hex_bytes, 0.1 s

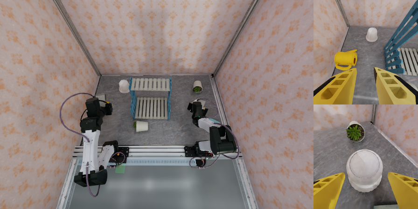R 331 910 499, 34 55 76, 92 -2 -40, 93. L -335 724 406, -8 63 77, 99 0 10, 35. Camera 985, 0 87 50, 100 1 0

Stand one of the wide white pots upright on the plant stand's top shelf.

80380082880080080000280B7FA7EA8027EF8009DF
